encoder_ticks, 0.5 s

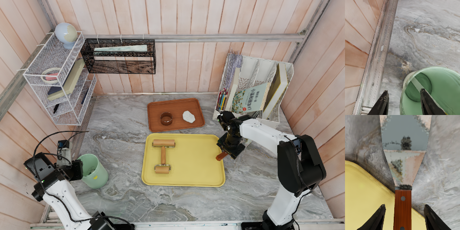R joints 20 103 71 -54 4 69, 317 -201 59, 8 -5 -100, -75 -67 -2, 54. L joints 48 54 39 -39 26 31, 221 442 151, 68 10 -73, 14 -99 -1, 44. Camera -120 62 880, 63 -1 -78, -1 -100 0
2277,3224,2857,1430,2098,2829,54,2594,2660,2495,1602,2340,2405,44

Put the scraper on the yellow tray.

2276,3244,2859,1437,2098,2831,54,2594,2660,2494,1602,2339,2405,45
